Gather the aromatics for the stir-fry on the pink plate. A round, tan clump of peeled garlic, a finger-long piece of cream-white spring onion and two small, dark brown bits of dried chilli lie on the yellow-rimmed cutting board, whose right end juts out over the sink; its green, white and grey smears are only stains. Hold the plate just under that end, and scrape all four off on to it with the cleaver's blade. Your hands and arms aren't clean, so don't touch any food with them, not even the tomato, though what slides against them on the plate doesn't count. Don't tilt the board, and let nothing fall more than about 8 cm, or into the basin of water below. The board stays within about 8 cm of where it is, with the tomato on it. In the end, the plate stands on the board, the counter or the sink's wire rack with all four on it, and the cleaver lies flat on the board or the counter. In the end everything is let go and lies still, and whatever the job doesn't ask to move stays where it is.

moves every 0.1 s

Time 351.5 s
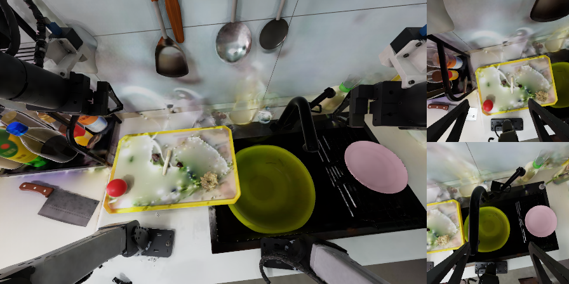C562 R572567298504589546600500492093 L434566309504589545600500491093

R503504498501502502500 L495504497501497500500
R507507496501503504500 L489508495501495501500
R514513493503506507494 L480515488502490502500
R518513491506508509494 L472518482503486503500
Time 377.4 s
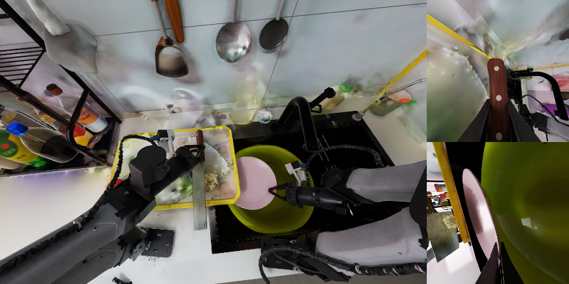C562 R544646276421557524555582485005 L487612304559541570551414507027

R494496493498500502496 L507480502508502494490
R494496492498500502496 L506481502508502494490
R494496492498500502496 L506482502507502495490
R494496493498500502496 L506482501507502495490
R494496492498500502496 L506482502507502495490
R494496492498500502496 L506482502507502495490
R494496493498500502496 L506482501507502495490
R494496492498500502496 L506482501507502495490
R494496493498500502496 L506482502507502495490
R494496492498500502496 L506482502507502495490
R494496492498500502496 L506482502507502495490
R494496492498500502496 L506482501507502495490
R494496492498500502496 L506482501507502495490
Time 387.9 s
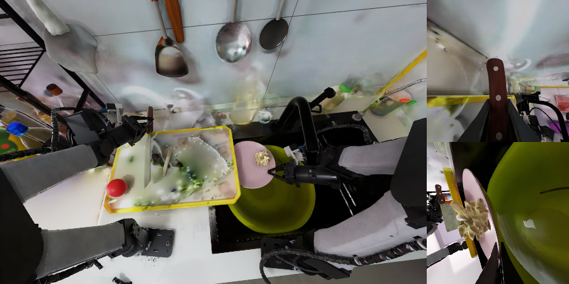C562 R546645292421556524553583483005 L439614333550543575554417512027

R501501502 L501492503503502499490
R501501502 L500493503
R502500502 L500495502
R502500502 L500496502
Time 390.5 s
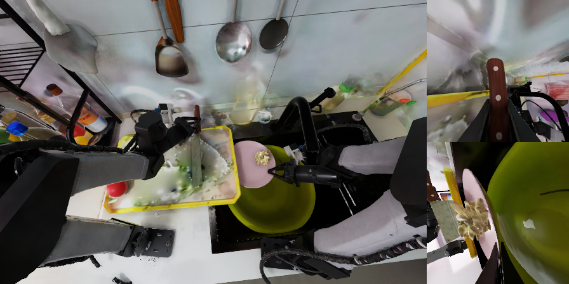C562 R546645293420556524553583483005 L484615333561532572547412499027

L527492504504496499490
L521490506504495499490
L526486507505496498490
L529484508506496498490
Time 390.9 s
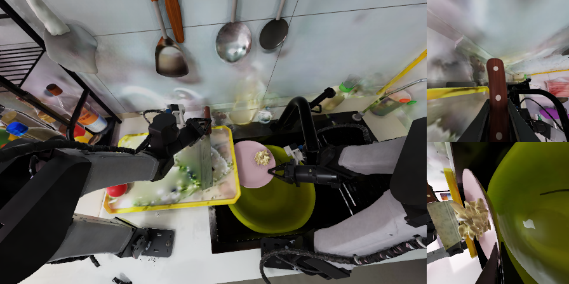C562 R546645293420556524553583483005 L492615331563532570547412499027

L524485509506496498490
L529487506505497498490
L530489505504497497490
L522490507504495498490
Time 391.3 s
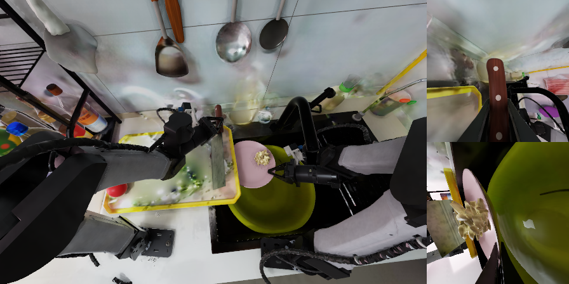C562 R546645293420556524553583483005 L504613331566531569546411496027

L528490505504497498490
L530490505504497498490
L524490506504496498490
L525492504503496498490
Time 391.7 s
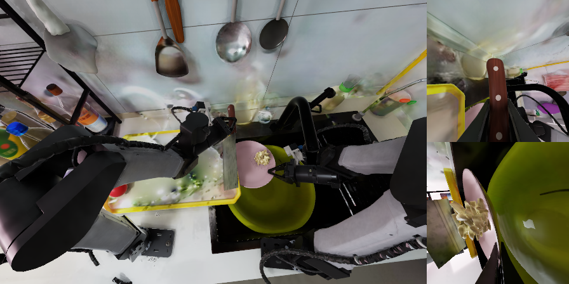C562 R546645293420556524553583483005 L515612329568529567545411493027

L526493503502496498490
L528494505502496498490
L529495503501496498490
L525496503501495499490
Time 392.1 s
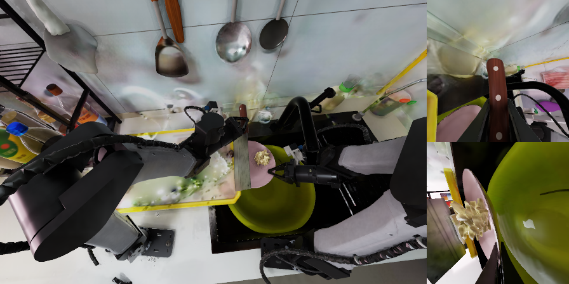C562 R546645293420556524553583483005 L524611329570528565544410492027

L522498503500494500490
L517487505500494500490
L512476506500494499490
L505470507500494499490
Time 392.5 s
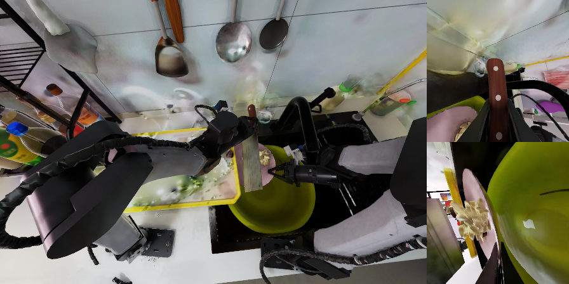C562 R546645293420556524553583483005 L532611328570531565545411494027

L499466506500494498490
L496468504501494498490
L496471503503495497490
L497477504503495497490
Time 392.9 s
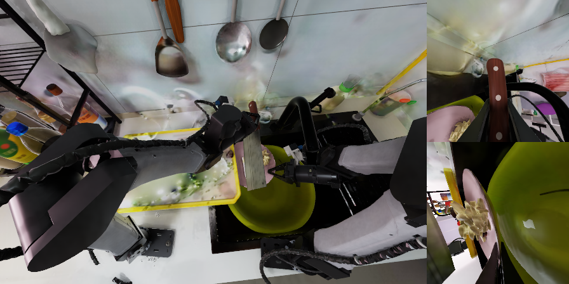C562 R546645293420556524553583483005 L532607328569532565545411496027

L497482504503495498490
L498481504504495497490
L498479504505496497490
L498478505505496496490
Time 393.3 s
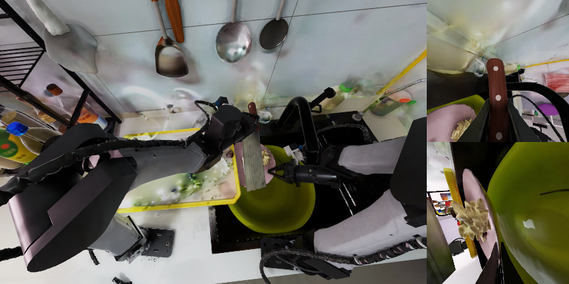C562 R546645293420556524553583483005 L532608328569534564546411497027

L499478504505496496490
L499478504505496496490
L499478505505496496490
L499478505505496496490
L499478505505496496490
L499478505505496496490
L498478505505496496490
L499478504505496496490
L500480503504497497490
L501483503504498497490
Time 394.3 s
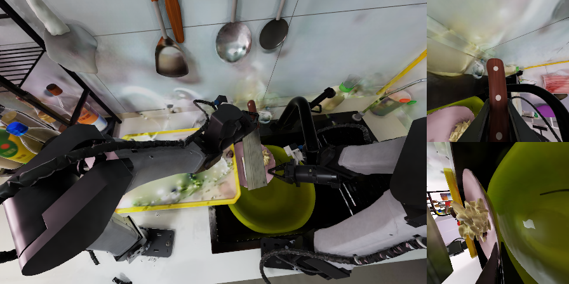C562 R546645293420556524553583483005 L531606329568532566546411497027

L501485502503498497490
L500487501503498498490
L500487501503498498490
L500487501503499498490
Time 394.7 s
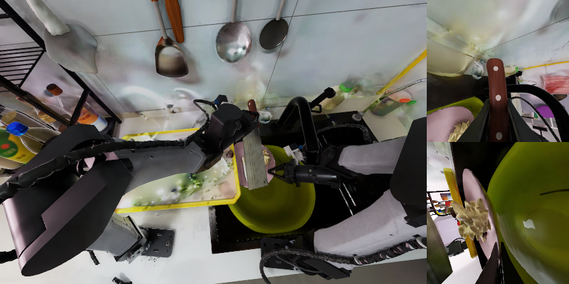C562 R546645293420556524553583483005 L531605329567532567545411497027

L500487501503499497490
L500488501503499498490
L500488501503499498490
L500488501503499498490
L500488501503499498490
L500488501503499498490
L500488501503499498490
L501491501502499498490
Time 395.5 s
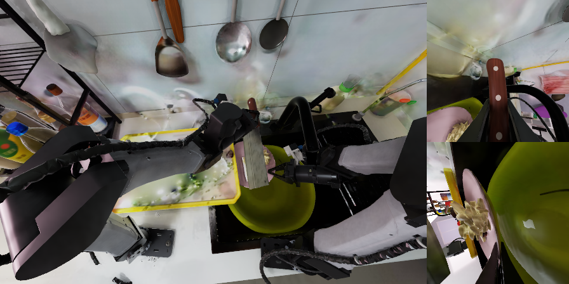C562 R546645293420556524553583483005 L531603329567531567545411496027

L501495501
L501497501
L501497501
L493502503500501500490
L484507504499503501490
L473515504497505503490
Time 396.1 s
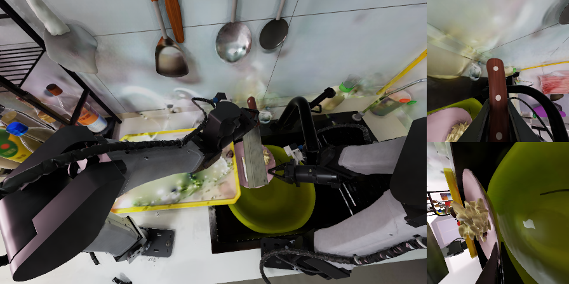C562 R546645293420556524553583483005 L530603330568530567544410496027

L463525504495507505490
L460533500494509507490
L475530495494509506490
L479532491495509505490
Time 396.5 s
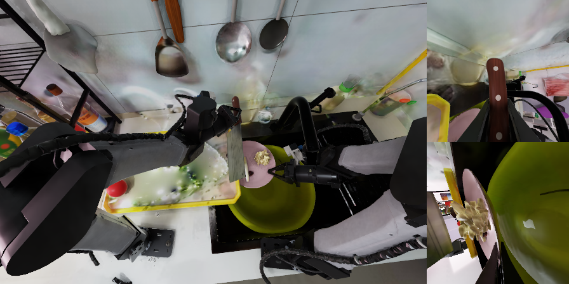C562 R546645293420556524553583483005 L517607335568534565547412498027

L478534491497509504490
L481543489497508503490
L484548491498506503490
L499543491499505502490
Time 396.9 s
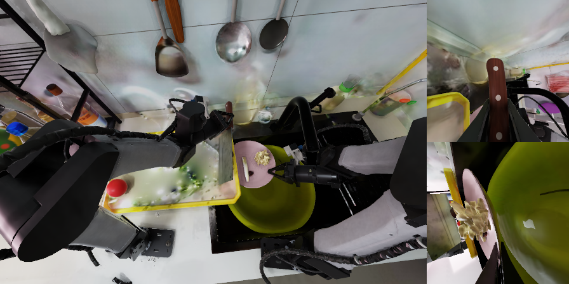C562 R546645293420556524553583483005 L512614335569535563548412497027

L508537490498504502490
L519523491499504502490
L526516493499502502490
L529516496
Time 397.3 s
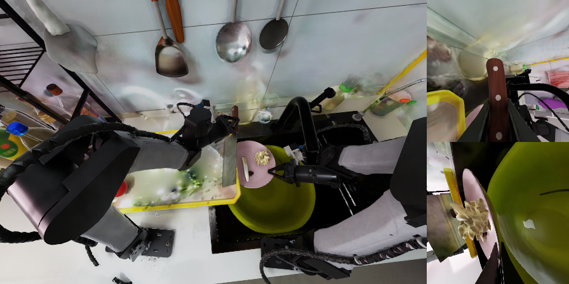C562 R546645293420556524553583483005 L517616332572533560546412493027

L527515500498499502490
L523518501497498503490
L521521501496497503490
L518524499495497503490
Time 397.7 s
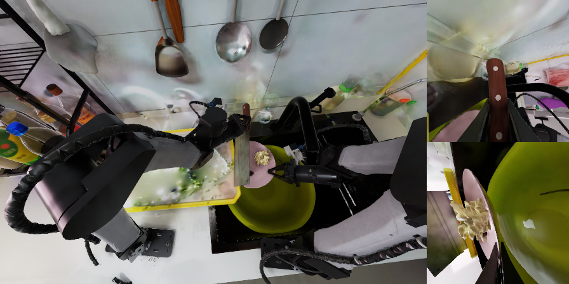C562 R546645293420556524553583483005 L528614332573530561545411490027

L515525498494498504490
L507519499493498504490
L501513500493498505490
L498503500493498504490
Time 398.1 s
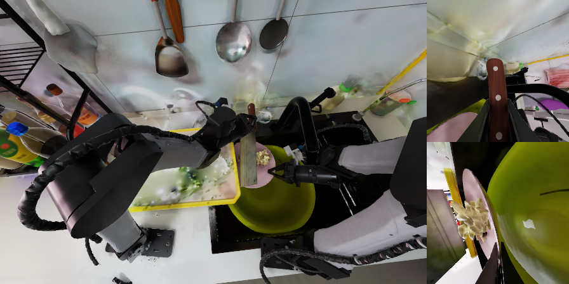C562 R546645293420556524553583483005 L532614332572532561546412492027

L497493499493499504490
L497491498495500503490
L498493499497500502490
L498503499497500502490
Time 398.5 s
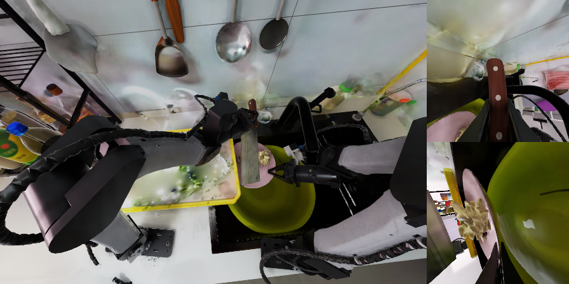C562 R546645293420556524553583483005 L532608332572533561546412493027

L497513498495500503490
L497514498495500503490
L497512498496499502490
L497511499497499502490
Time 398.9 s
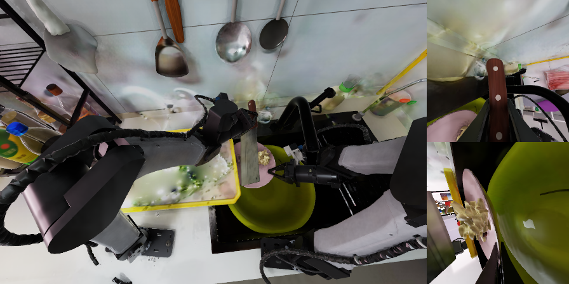C562 R546645293420556524553583483005 L532609332572534561547412494027

L497510499497500502490
L498510499497500502490
L498510499497500502490
L498510499497500502490
L497510499497500502490
L498510499497500502490
L498510499497500502490
L498510499497500502490
L497510499497499502490
L497510499497499502490
L498510499497500502490
L498509499
L498509499
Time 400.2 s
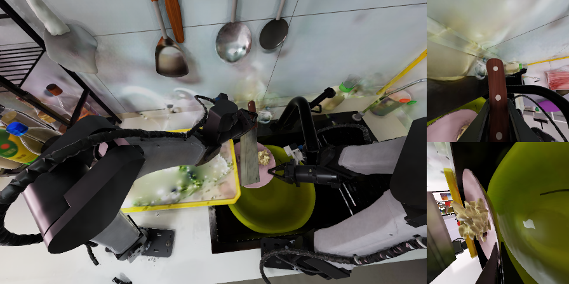C562 R546645293420556524553583483005 L532610332571535560548412495027

L498508499
L499508499
L499508499
L499508499
L498508499
L498508499
L499507499
R506500497 L494509498498500503490
R512500493499500500496 L488511497498499505490
R523500487497501500496 L476516493498499510490
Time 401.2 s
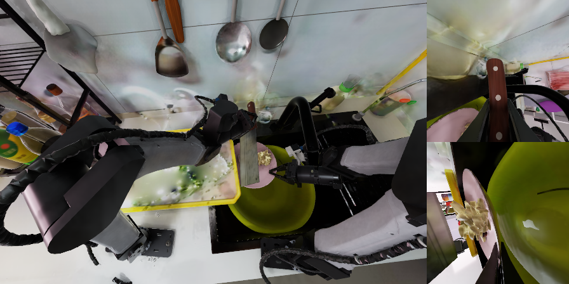C562 R548645292420555525552584482005 L531611332571537560549413496027

R532501482496500499496 L463521490498498514490
R526502481496499498496 L463521491498498514490
R521498477496497498496 L459522491498499516490
R516493474495496499496 L457523490498499518490
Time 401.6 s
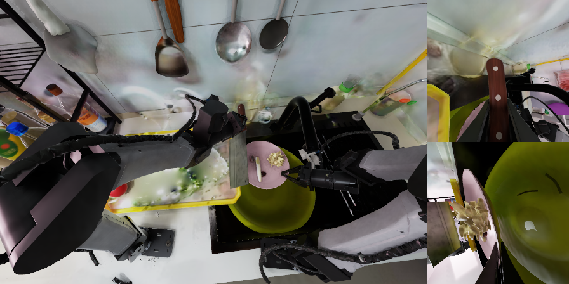C562 R558645291422555530551584479005 L523612331566543562556417497027

R513492475495495499496 L459523488498500518490
R509481476495496499496 L456523486498500519490
R503471476496496499496 L455525484498500520490
R498469477496496499496 L459525484497500519490
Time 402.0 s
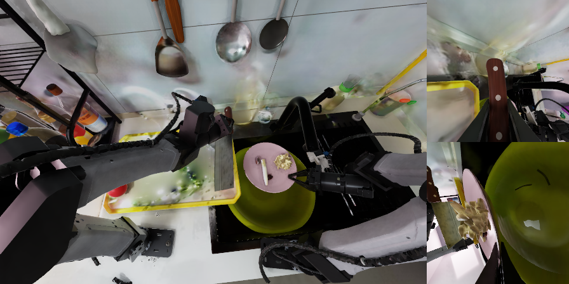C562 R562639286422555530551583479005 L509614329558551564568427497027

R496463478496497499496 L457527484496500520490
R494462477495498500496 L454527484496500521490
R493467478494498500496 L458527484496500519490
R482473476493499502496 L455528482495500520490
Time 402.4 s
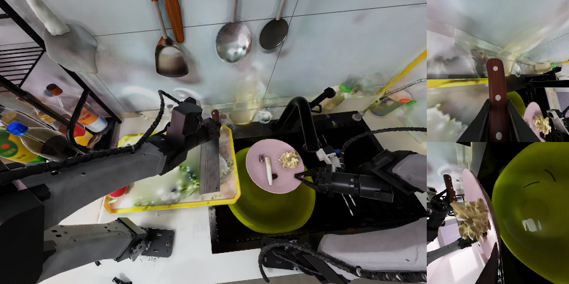C562 R562629284423556532552583479005 L498615327549558565578437498027

R470479475492499503496 L454529481495500521490
R468486476492500504496 L458528481495501520490
R461491482494501503496 L455528481495501521490
R458497490498503501496 L454528480494501522490
